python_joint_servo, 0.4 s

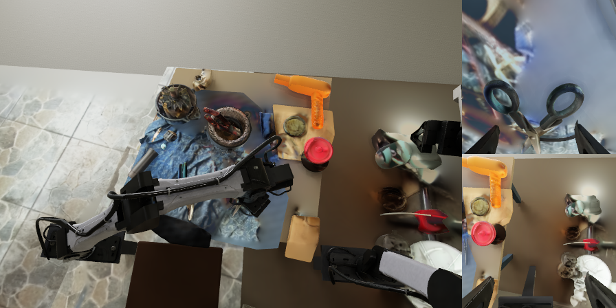R joints -14 78 98 -85 -6 -12, 274 -451 303, 44 -1 -90, -1 -100 0, 92. L joints -70 146 130 -76 1 -32, 169 -55 20, 0 1 -100, -61 -79 -1, 76. Camera -4 -24 858, 35 3 -94, 8 -100 0
right.servo_j([-0.248, 1.365, 1.715, -1.481, -0.098, -0.210])
right.gripper.move(0.092)
left.servo_j([-1.214, 2.544, 2.274, -1.322, 0.009, -0.560])
left.gripper.move(0.076)

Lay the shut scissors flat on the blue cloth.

left.servo_j([-1.214, 2.565, 2.284, -1.317, 0.012, -0.547])
left.gripper.move(0.077)
